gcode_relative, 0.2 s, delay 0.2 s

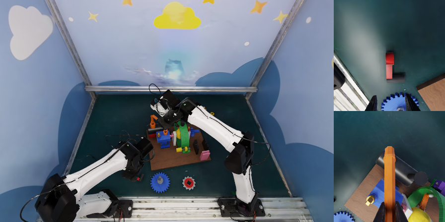R 349 67 210, 35 36 -87, 73 -68 1, 13. L 136 200 83, 3 6 -100, 93 -37 1, 36. Camera -132 60 879, 64 -2 -77, -1 -100 2

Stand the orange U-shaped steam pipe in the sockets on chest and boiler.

T1 G91 G1 X0.3 Y0.1 Z-2.6 A0.0 B0.0 C0.0 S0.0
T2 G91 G1 X0.0 Y0.0 Z0.0 A0.0 B0.0 C0.0 S36.8
